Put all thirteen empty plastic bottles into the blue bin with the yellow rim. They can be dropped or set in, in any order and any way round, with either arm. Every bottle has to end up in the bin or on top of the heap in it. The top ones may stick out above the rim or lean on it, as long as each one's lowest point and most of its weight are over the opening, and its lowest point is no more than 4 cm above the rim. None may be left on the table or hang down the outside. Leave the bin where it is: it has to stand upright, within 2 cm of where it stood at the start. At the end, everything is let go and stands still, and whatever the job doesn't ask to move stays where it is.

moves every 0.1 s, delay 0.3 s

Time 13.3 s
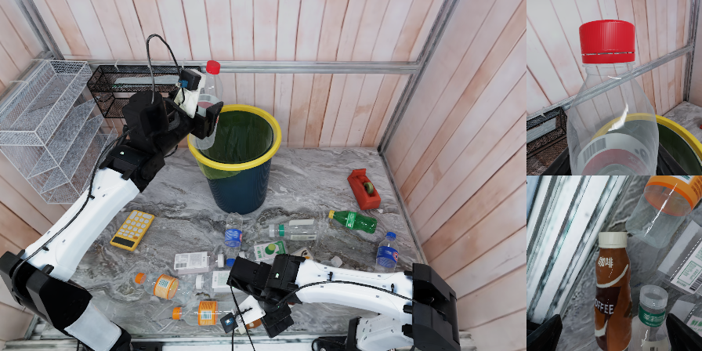C551 R498697298485599504450489586092 L468605395547503588586518453061

L498456498511499486490
L497457498511499487490
L496457498511499488490
L496457499511499489490
L497457499512499489490
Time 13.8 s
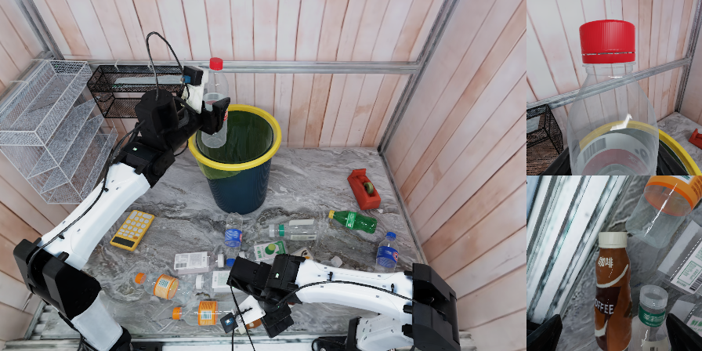C551 R498697298485599504450489586092 L471607399547502588588506453061

L496456497512499490490
L494455494513499492490
L493454492513499493490
L493453492514499494490
L493453491514499494490
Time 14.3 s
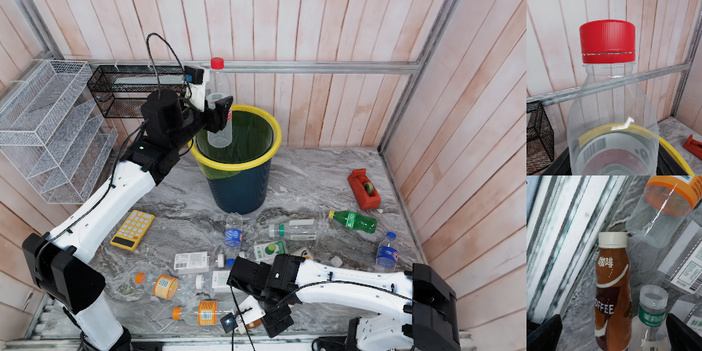C551 R498697298485599504450489586092 L472609401547502588588500453061

L493454491514499494490
L493458492512499495490
L494469493509499496490
L495479494506499498490
L496490496503499499490
